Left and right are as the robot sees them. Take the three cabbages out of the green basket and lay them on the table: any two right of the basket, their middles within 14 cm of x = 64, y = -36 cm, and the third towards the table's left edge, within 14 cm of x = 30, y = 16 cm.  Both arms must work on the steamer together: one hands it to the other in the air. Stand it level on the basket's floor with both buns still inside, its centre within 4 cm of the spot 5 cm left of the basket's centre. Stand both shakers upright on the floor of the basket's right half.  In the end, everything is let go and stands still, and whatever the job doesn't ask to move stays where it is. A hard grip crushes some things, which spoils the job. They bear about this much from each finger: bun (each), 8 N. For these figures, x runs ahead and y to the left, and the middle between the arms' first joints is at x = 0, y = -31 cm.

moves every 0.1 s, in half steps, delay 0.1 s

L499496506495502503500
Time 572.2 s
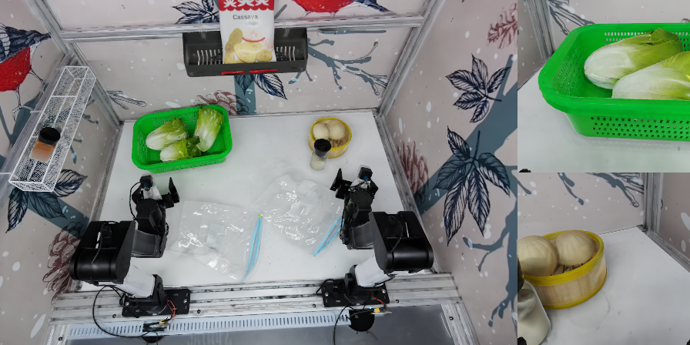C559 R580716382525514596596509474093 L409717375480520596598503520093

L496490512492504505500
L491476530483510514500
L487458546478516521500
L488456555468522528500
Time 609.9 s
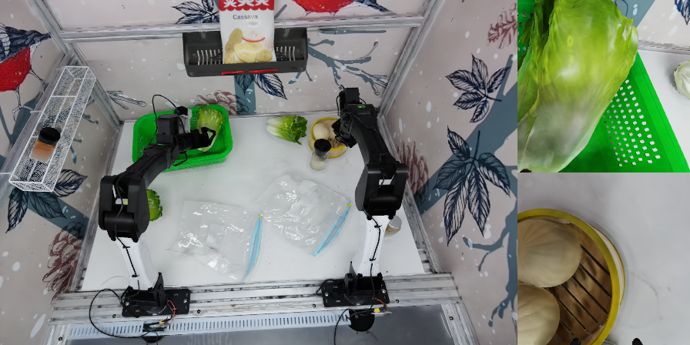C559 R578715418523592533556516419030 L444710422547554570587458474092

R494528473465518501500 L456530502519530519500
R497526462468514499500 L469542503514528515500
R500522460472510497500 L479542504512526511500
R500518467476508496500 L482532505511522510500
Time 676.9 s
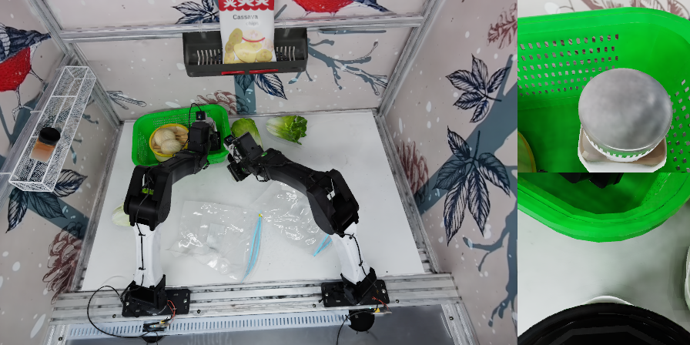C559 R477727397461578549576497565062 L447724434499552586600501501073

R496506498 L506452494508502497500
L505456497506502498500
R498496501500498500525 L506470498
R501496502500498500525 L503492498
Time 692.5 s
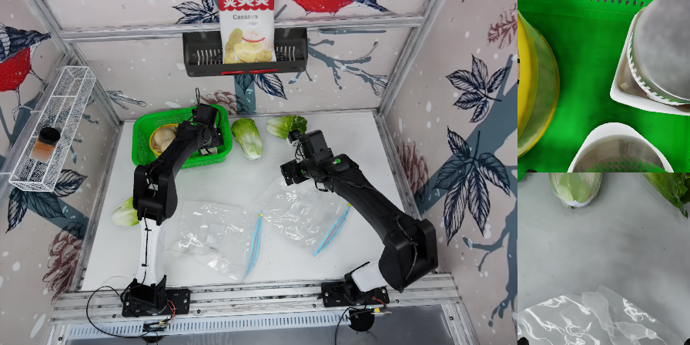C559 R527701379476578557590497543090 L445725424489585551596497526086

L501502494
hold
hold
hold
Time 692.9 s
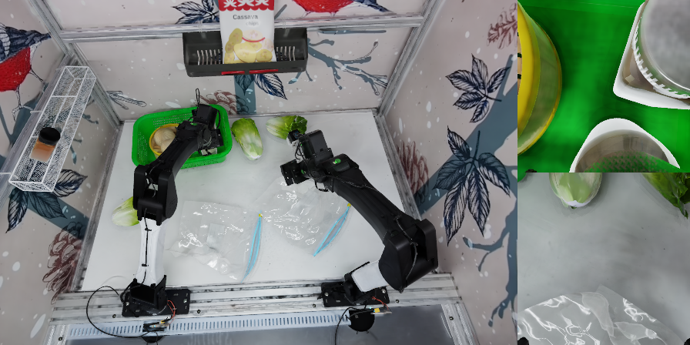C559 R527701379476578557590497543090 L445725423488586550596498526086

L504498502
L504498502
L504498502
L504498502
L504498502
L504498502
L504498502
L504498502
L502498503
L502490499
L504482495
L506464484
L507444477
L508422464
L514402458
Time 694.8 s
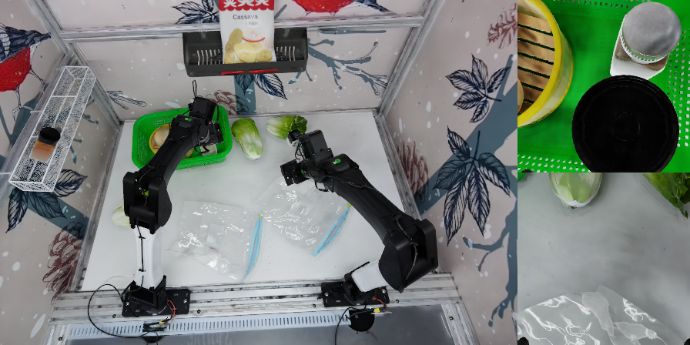C559 R527701379476578557590497543090 L447708415490585552597495526091

L461488454493492504500
L466504462493492504500
L464502470494492506500
L468496476498492504500
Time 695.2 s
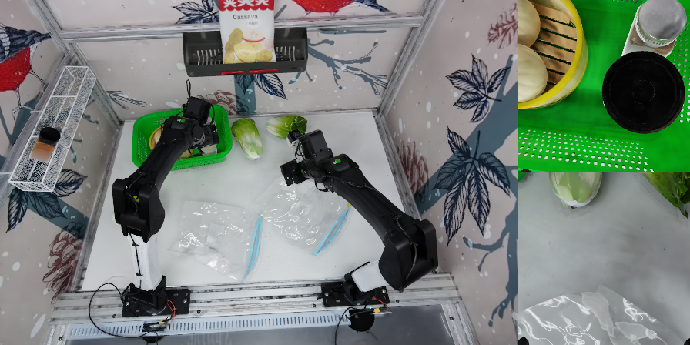C559 R527701379476578557590497543090 L444704408490586550596496527092

L469490482500494504500
L469490482500494504500
L468492483500494504500
L468494483499494506500
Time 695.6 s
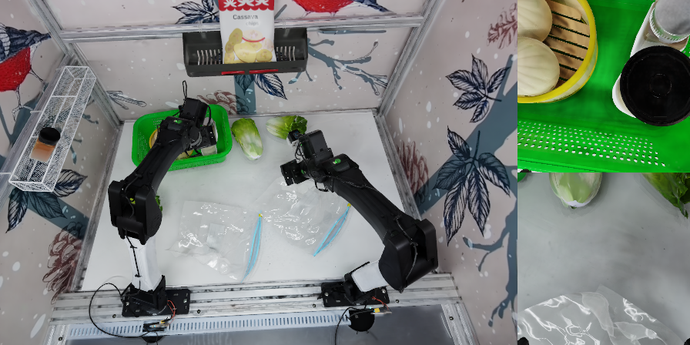C559 R527701379476578557590497543090 L442703406489586550596496529092

L470496483498494504500
L475496487499496503500
L480498487
L484500489
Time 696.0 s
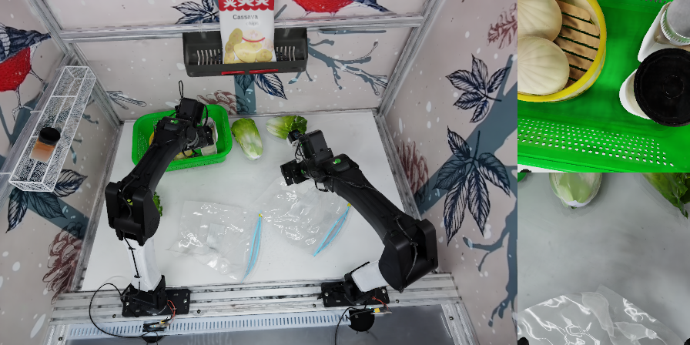C559 R527701379476578557590497543090 L439702406488586550595496530092

L487498491
L487500491
L487500491
L488498493
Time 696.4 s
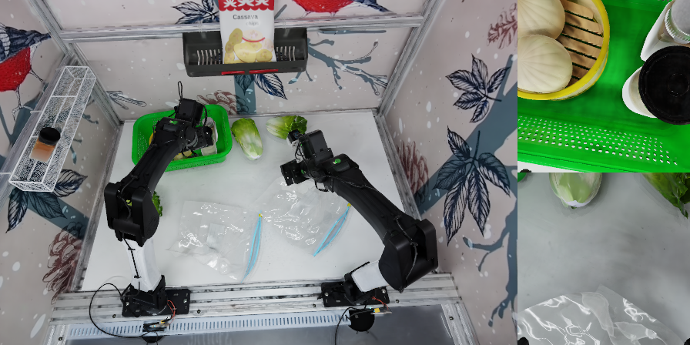C559 R527701379476578557590497543090 L439703405488586549595496530092

L492496498
L496498500
hold
hold
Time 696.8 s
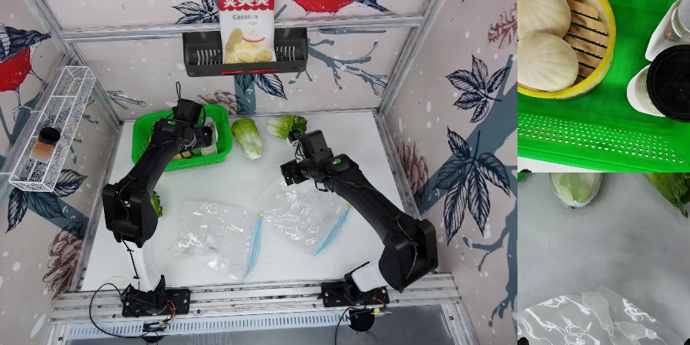C559 R527701379476578557590497543090 L438702404487586549595497531092

hold
hold
hold
hold
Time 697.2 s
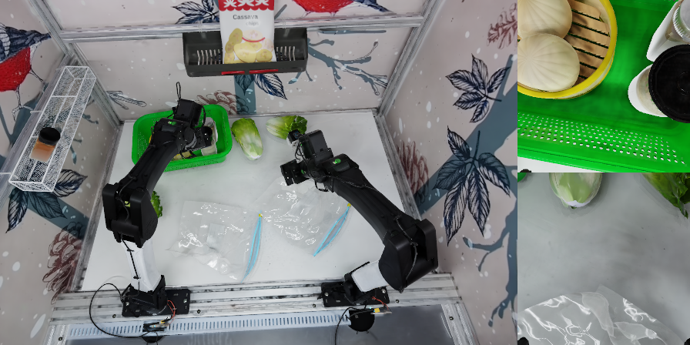C559 R527701379476578557590497543090 L438702404486586550595497531092

hold
hold
hold
hold
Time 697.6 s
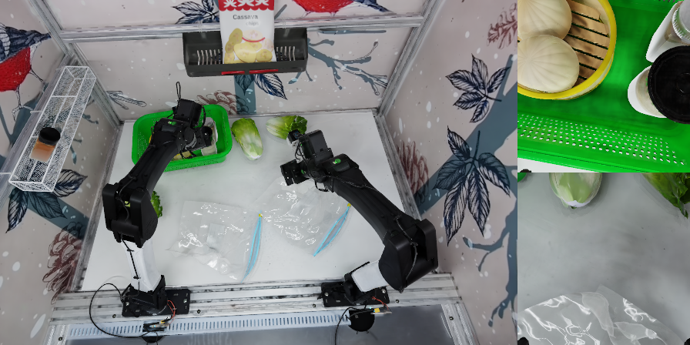C559 R527701379476578557590497543090 L438702405486586550595497531092

hold
hold
hold
hold
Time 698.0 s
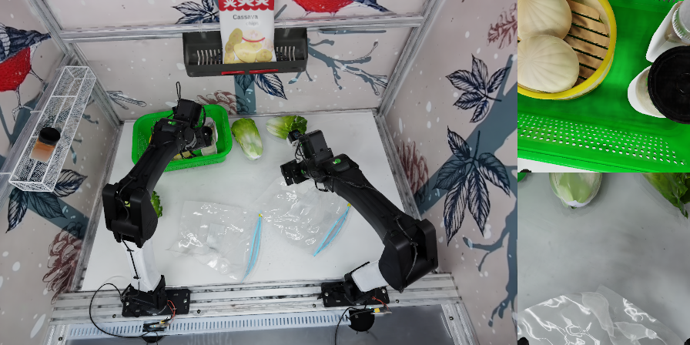C559 R527701379476578557590497543090 L438702405486586550595497531092

done
